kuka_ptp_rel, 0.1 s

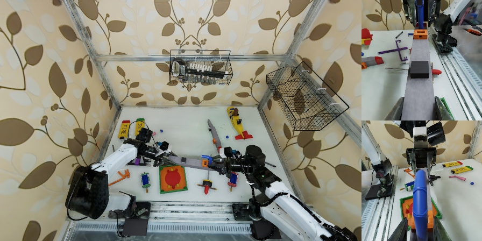R joints 22 43 20 5 -56 -10, 163 -85 222, 17 97 -16, 98 -18 -9, 29. L joints -15 77 45 -39 70 67, 192 83 189, -16 -93 -32, -99 16 4, 34. Camera -124 31 871, 64 3 -77, 2 -100 -2

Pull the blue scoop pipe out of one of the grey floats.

R: PTP_REL {A1 0.05, A2 -0.17, A3 0.42, A4 -0.53, A5 0.05, A6 -0.04}
R: GRIP(29.8)
L: GRIP(0.0)
